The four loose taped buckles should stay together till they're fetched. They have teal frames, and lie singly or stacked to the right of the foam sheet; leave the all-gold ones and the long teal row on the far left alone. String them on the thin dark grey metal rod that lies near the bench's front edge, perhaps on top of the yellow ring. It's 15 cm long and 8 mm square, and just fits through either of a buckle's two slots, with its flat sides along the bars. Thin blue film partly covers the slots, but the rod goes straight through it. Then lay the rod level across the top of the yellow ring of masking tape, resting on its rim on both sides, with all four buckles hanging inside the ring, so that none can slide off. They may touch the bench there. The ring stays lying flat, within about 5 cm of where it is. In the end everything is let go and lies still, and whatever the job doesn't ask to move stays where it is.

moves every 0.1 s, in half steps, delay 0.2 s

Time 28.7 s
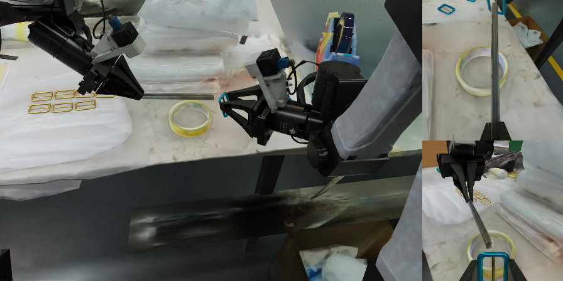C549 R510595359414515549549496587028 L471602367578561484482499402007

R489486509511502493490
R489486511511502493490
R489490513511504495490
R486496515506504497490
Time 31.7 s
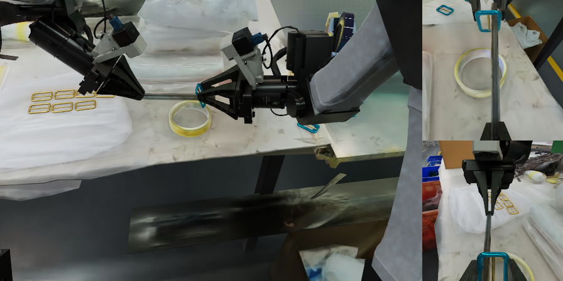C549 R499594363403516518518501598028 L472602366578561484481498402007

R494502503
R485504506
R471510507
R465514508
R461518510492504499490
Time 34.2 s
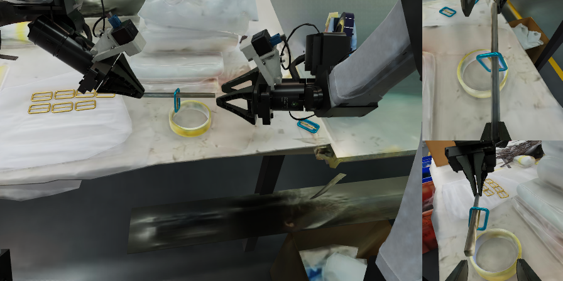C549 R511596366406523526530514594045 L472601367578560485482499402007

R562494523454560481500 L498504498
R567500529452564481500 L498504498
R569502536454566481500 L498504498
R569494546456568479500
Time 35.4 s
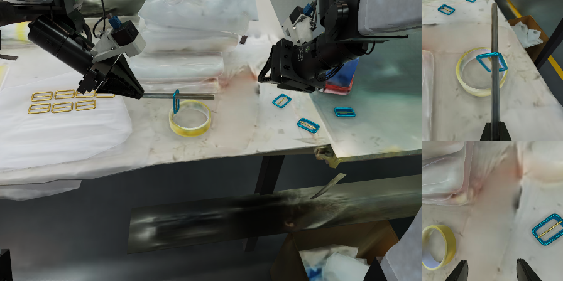C549 R534600378460581544591540508045 L471602367578561484481499402007

R546514543458566477500
R540514537458566477500
R537516532458566477500
R529514527464562480500
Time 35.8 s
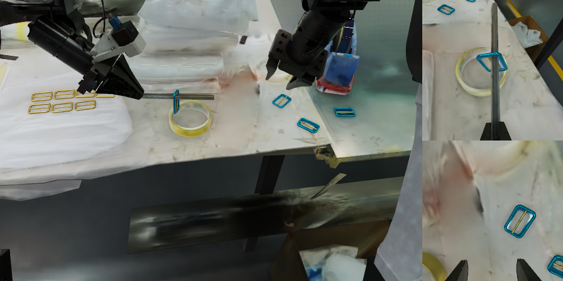C549 R539604382482595526591525468045 L471602367578561484481499402007

R522512522470556481500
R516508516480544484500
R513506513487534487500
R509502509495522491500
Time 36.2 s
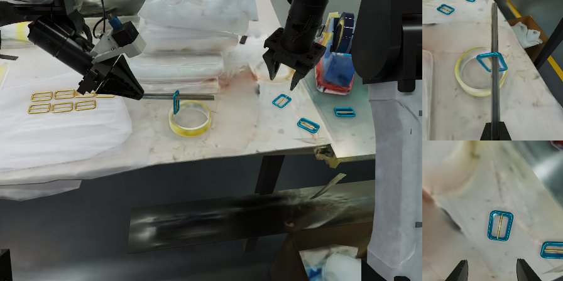C549 R543607386498600503578503437045 L471602367578561484481498402007

R507500507499512494500
R508498501498506496500
R506500499
R506500499
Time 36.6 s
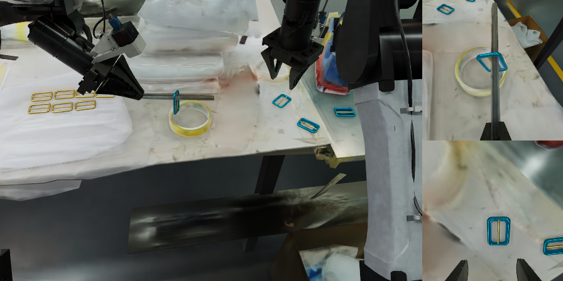C549 R543607387501600501572500431045 L471602367578561484481498402007

R506502499
R504502500
hold
hold
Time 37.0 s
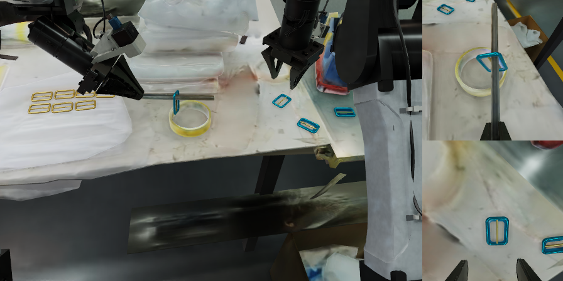C549 R544607387502600500572499430045 L471602367578561484481498402007

hold
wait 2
R501520494500496502500
R501536490
R502542482496494504500
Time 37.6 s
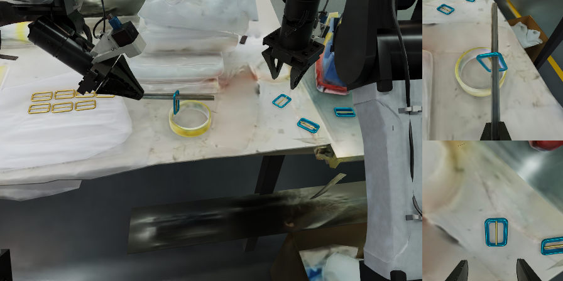C549 R544608387502600500572498430045 L471602367578561484481498402007

R502530484496494504500
R501522494
R501522494
R501522490
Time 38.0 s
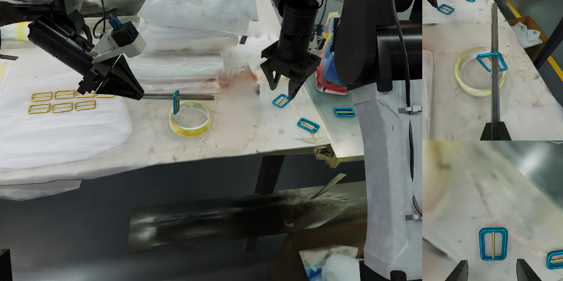C549 R544614386503600499573497431045 L471602367578561484481498402007

R501520490
R501520492
R501520492
R501522490
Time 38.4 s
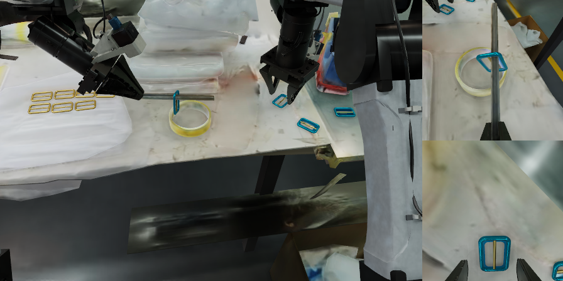C549 R544617385503600499573497432045 L471602367578561484481498402007

R501518490
R501514490
R501510492
R501510492
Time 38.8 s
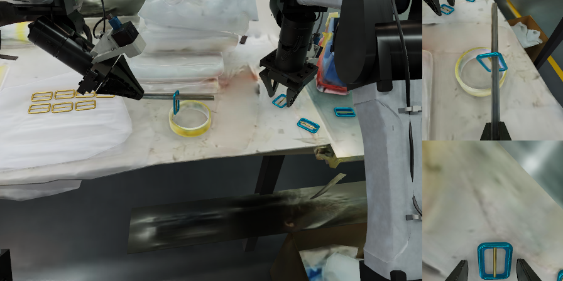C549 R544619385503600499573497432045 L471602367578561484481498402007

R501510492
R501510492
R501510492
R499510492
R497510492
R497510492
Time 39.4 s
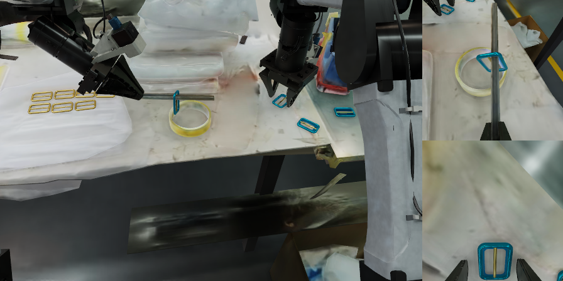C549 R544619385503600499574498433045 L471602367578561484481498402007

R497510492
R497510492
R497510492
R497510492
R497510492
R497506492
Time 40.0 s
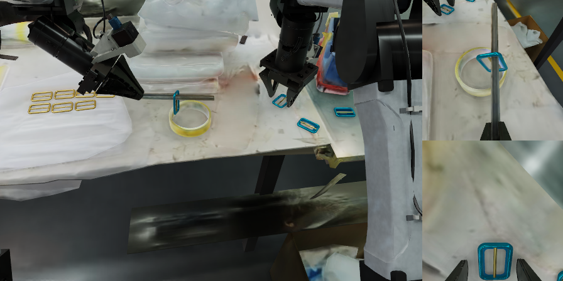C549 R544619385503600500574498433045 L471602367578561484481498402007

R497504492
R497506492498500502460
R497504492498500502460
R503504486494500499473
R503504486494500499473
R503504488496500500473
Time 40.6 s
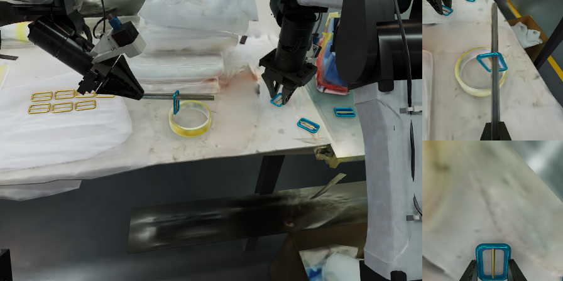C549 R543619386501600501574500433028 L471602367578561484481498402007

R501488490
R501474490
R501464490508490501490
R500456504526480503490
R496446502540464504490
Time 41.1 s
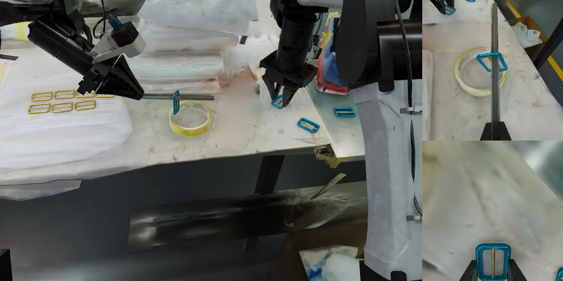C549 R544619384501600498574498433028 L471602367578561484481498402007

R492438501549454507490
R488432497553448508490
R485428494555444508490
R481430492557442508490
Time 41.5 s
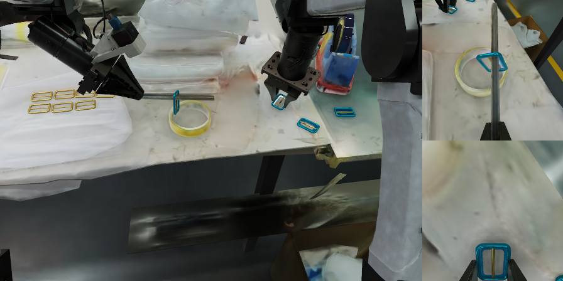C549 R543618383497598517584512447028 L471602367578561484481498402007

R479434490558442506490
R474438481556442506490
R466438478558440506490
R461438474557440508490
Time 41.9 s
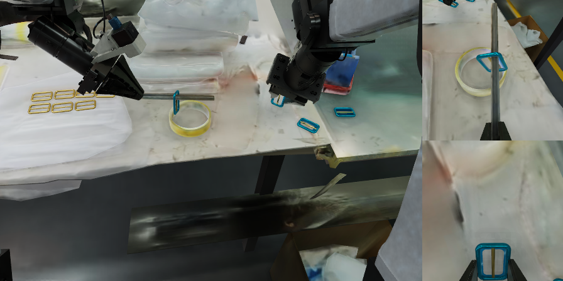C549 R541612380486589544594526477028 L471602367578561484481498402007

R457438471557440508490
R451440467557440508490
R448440464559438508490
R444442462559438508490
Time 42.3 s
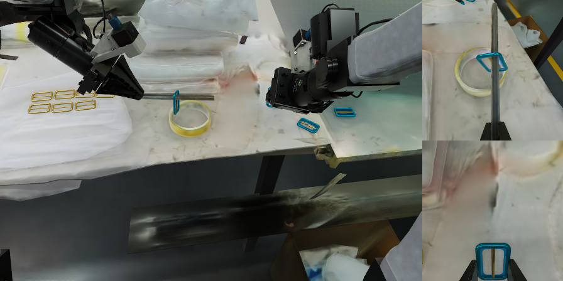C549 R535608375465570563593531517028 L471602367578561484481498402007

R442442460559438508490
R438444457559438508490
R436444455559438508490
R436452457559438508490
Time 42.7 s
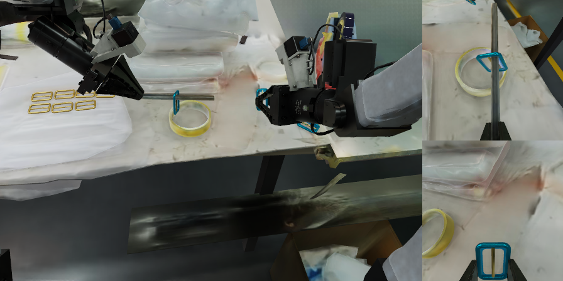C549 R528603368444547568583524551028 L471602367578561484481498402007

R436468455553438508490
R442486460544444507490
R448488464540448506490
R448490474526464503490
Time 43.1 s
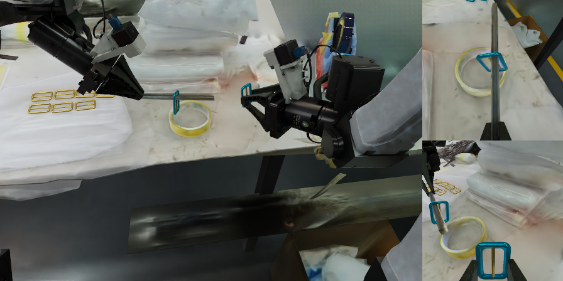C549 R520598364426526563566507575028 L471602367578561484481498402007

R448492480514476502490
R461486490510486501490
R476488495506490503490
R490490501504496502490
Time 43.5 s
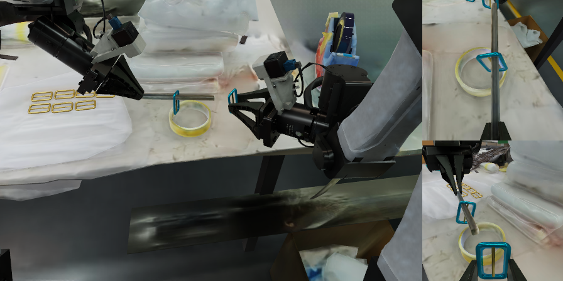C549 R512597360416517552553498585028 L471602367578561484481498402007

R492490501504496502490
R492490501504496502490
R492490503
R492490503
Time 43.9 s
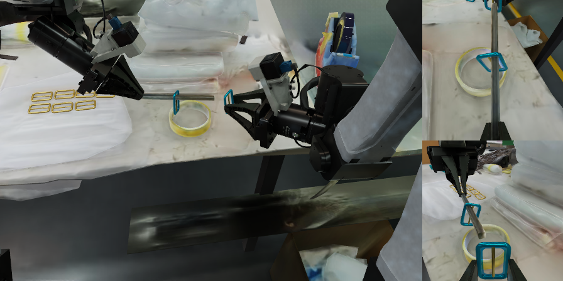C549 R512597360416517552553497585028 L471602367578561484481498402007

R494490503
R495490506
R497492506
R497492506
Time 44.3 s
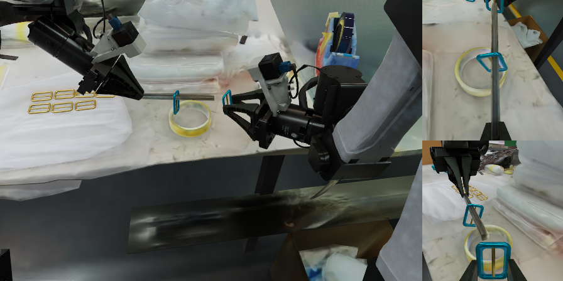C549 R511597359416516551551498586028 L471602367578561484481498402007

R500496504
hold
hold
hold
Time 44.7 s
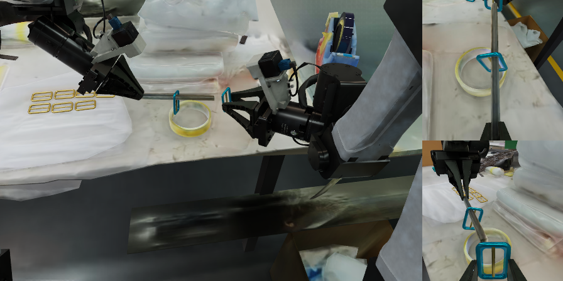C549 R511596360415515551551497586028 L471602367578561484481498402007

hold
R490498503502500498490
R477498506
R473500507
R479504510
R490506515500506500490
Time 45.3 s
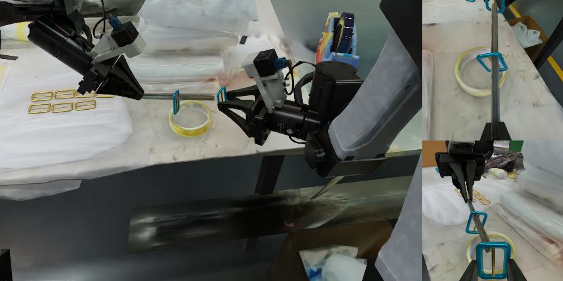C549 R507596359413515548548496588028 L471602367578561484481498402007

R496504520502508500490
R498504520500506500490
R498502520500506498490
R498502518498498498490 L502498498
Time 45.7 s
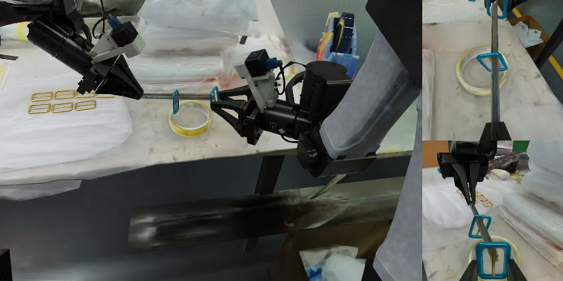C549 R506596360413514548548496588028 L471602367578561485482499402007

R497504514496490498490 L504498496
R495502510498478500490 L504498496
R496502502498466500490 L506498497
R494500499498462500490 L506498497
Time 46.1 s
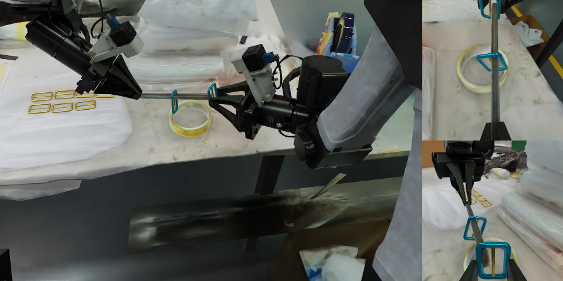C549 R505597363411515544544499590028 L470602367578561485482499402007

R492498497502462500490 L508496497
R490496497506468501490 L506498499
R488498497508474501490
R486498498510484501490 L494502501
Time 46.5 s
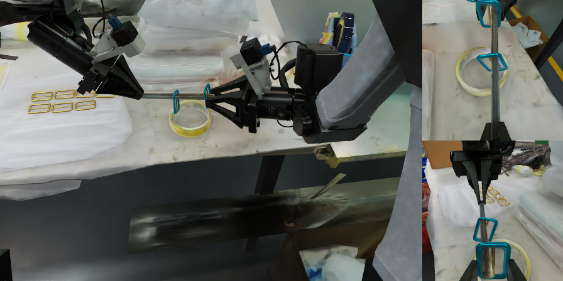C549 R502597363404517524525505597028 L472602367578560484481498402007

R486502500508492501490 L494502501
R492504501 L494502501
R494502501 L494502501
L494502501
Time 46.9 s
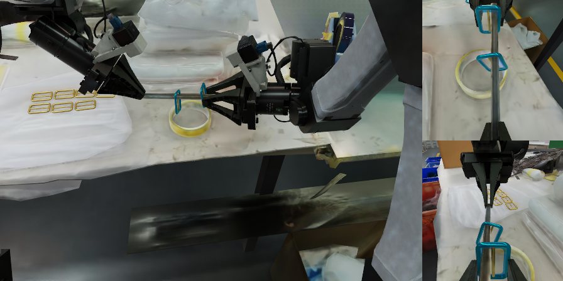C549 R501597363403515519519502598028 L472601367578560484481499402007

L494502501
L496502500
L496502500
hold
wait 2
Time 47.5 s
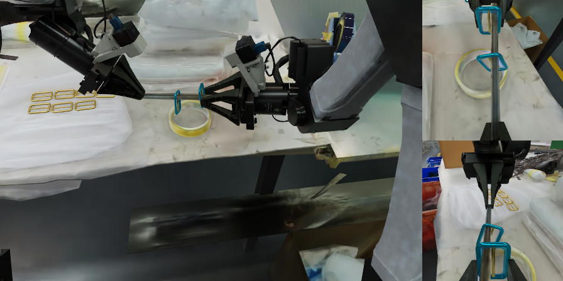C549 R500597363403515518519502598028 L472602367578561484481499402007

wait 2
R494504503
R483506504
R471510507
R465512508
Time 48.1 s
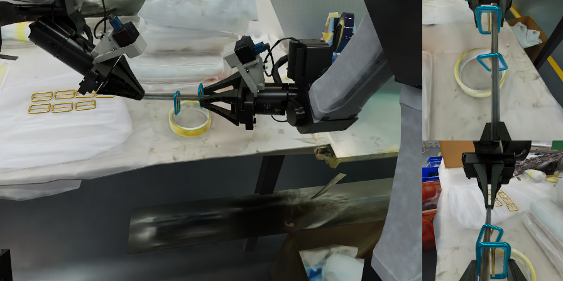C549 R499597363403515518518500598028 L471602366578561484481498402007

R463514510494502499490
R462514512492504499490
R471510509492504499490
R481508508494504499490
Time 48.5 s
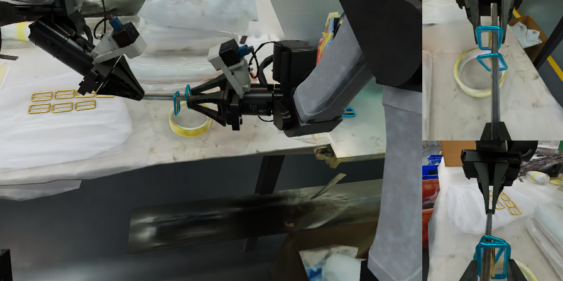C549 R493599364403515517517498599028 L471602366578561484481498402007

R493504505494504501490
R499504506494504501490
R502504504494504499519
R502504502494502499519
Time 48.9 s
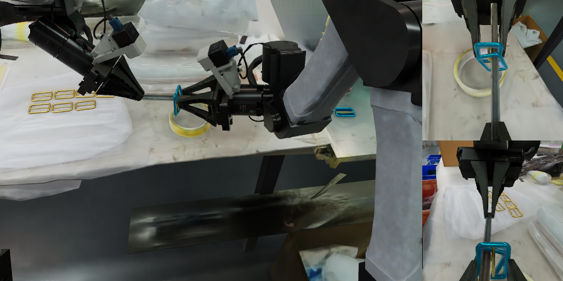C549 R490600365403515517517499598028 L471602366578561484481498402007

R500502502496502500516
hold
hold
hold
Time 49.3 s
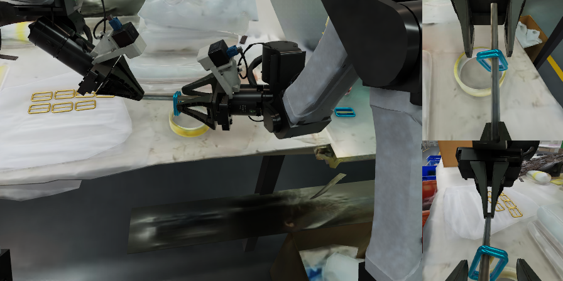C549 R489600365403515518518499598045 L471602366578561484481498402007

R525498495
R549494491
R588486485
R623472477506498503500
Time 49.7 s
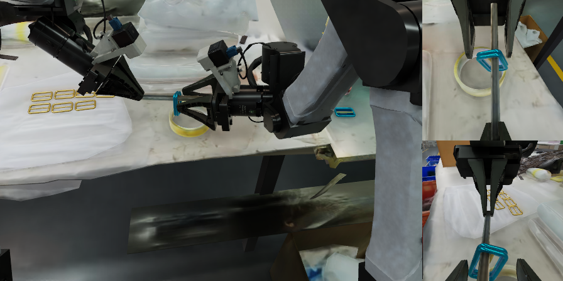C549 R491601365403516518519503598045 L471602366578561484481498402007

R631460476507498489500
R621456477509498475500
R605444497529496459500
R598442523540496444500
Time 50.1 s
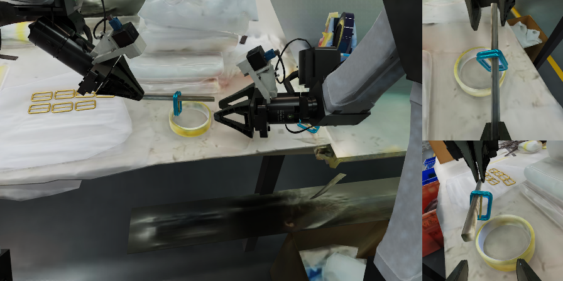C549 R512605360406530516525531592045 L471602366578561484481498402007

R601464533534498431500
R605484534518502424500
R611498532507506420500
R613504530499510419500
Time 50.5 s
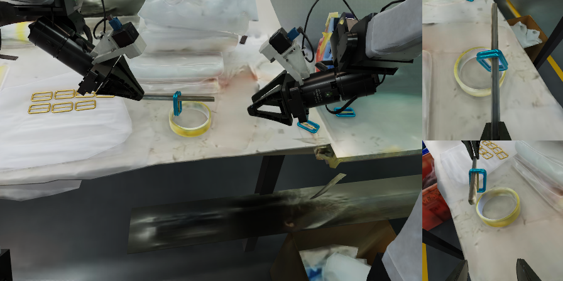C549 R524599361416551516531523592045 L471602366578561484481498402007

R613506530491514419500
R612512528485516418500
R604524525481518419500
R597538519475522419500
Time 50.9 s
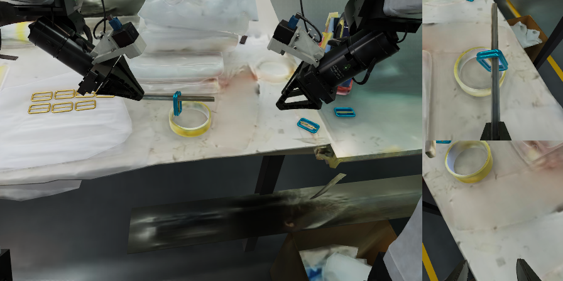C549 R541599366448584514543512590045 L471602366578561484481498402007

R573540510472520427500
R556534506475518433500
R542522507484516448500
R532516503490514459500
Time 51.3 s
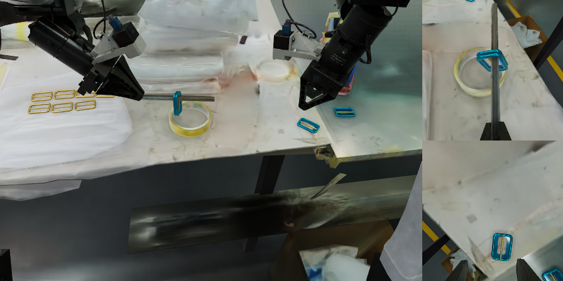C549 R551604368479598504553508585045 L471602366578561484481498402007

R524506503495510475500
R516502502498506486500
R512500501499504494500
R506500501
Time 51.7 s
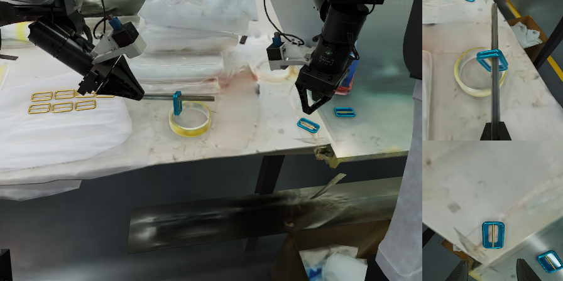C549 R554607368498600499558502582045 L471602366578561484481498402007

hold
hold
hold
hold
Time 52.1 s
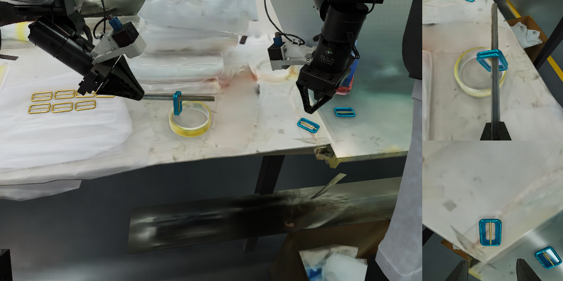C549 R555606368500600498559501581045 L471602366578561484481498402007

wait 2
R502520496
R503536492
R502544486
R502546480
R502542484
R502540486
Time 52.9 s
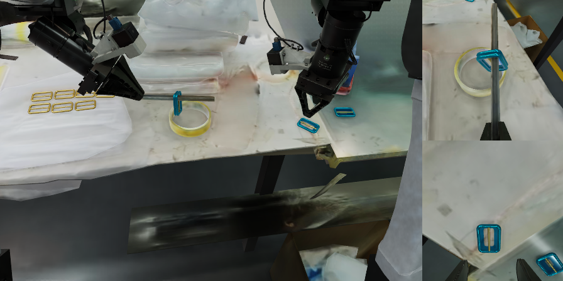C549 R555610368500600499559500581045 L471602366578561484481498402007

R502536484
R502534486
R502532486
R502532486
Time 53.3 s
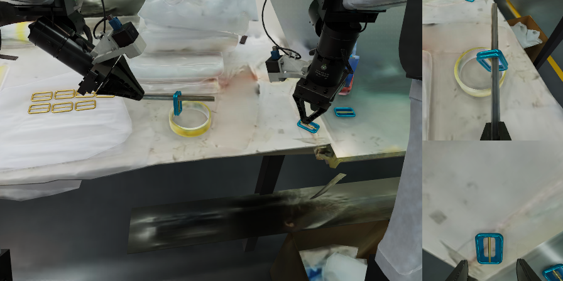C549 R555614368500600499559500581045 L471602366578561484481498402007

R502532484
R502526486
R502520486
R502516486
